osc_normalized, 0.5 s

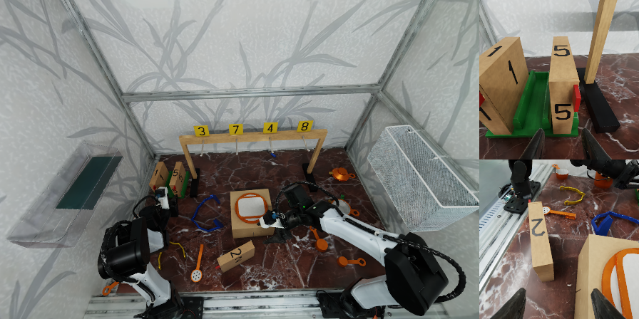R 212 -19 141, -17 83 -53, 98 21 3, 61. L 410 378 80, 96 -6 -26, -6 -100 2, 37. Camera -54 50 869, 65 1 -76, -2 -100 -3

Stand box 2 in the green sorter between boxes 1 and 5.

[-0.044, 0.088, -0.035, -0.002, 0.012, 0.138, -0.32, 0.000, 0.000, 0.000, 0.000, 0.000, 0.000, 0.18]
